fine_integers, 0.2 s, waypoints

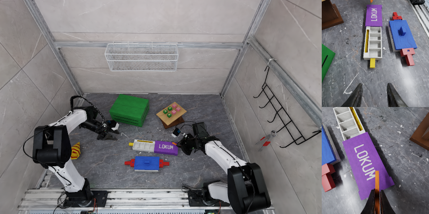R 256 -171 76, 31 56 -76, 86 -51 -2, 5. L 293 188 118, -9 -76 -64, -99 11 0, 36. Camera -138 -54 877, 65 -1 -76, -1 -100 1
25628,-17074,7640,-23090,-13096,-8320,514,29350,18766,11758,15895,-17791,7370,3556

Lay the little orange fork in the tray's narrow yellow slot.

26430,-12120,9319,-21352,-14081,-9121,188,29339,18766,11748,15883,-17777,7367,3622
